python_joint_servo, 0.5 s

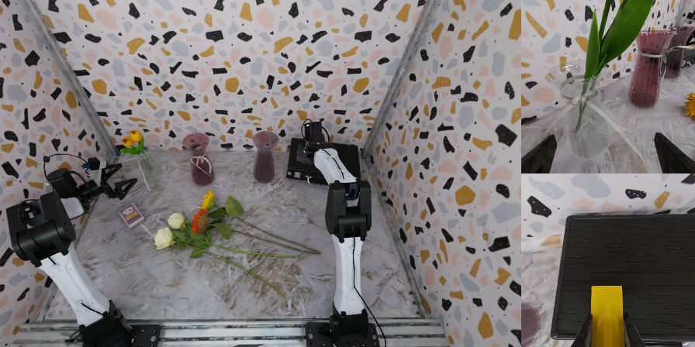R joints 6 134 116 -30 9 12, 613 -277 131, 67 -10 -73, -17 -99 -2, 26. L joints 29 124 72 32 72 19, 501 406 143, 73 -68 -9, -68 -73 0, 97. Camera -132 -60 888, 65 -2 -76, -1 -100 2
right.servo_j([0.108, 2.337, 2.019, -0.528, 0.149, 0.206])
right.gripper.move(0.026)
left.servo_j([0.513, 2.166, 1.250, 0.566, 1.257, 0.339])
left.gripper.move(0.097)

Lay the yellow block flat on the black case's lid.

right.servo_j([0.094, 2.486, 2.239, -0.675, 0.148, 0.212])
right.gripper.move(0.000)
left.gripper.move(0.098)
